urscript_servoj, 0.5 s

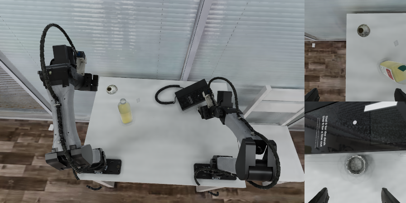R joints 0 74 38 -21 -11 -17, 308 -246 68, 53 19 -83, 35 -94 0, 66. L joints 13 76 99 -84 5 12, 272 326 310, 49 2 -87, 0 -100 -2, 93. Camera -168 43 952, 50 0 -87, 4 -100 2
servoj([-0.0031, 1.2932, 0.6579, -0.3723, -0.1918, -0.2948]) # right
rq_move(75) # right
servoj([0.2267, 1.3302, 1.7328, -1.4716, 0.0944, 0.2063]) # left
rq_move(0) # left

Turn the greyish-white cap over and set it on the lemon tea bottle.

servoj([0.0152, 1.4335, 0.6351, -0.2131, -0.1811, -0.2784]) # right
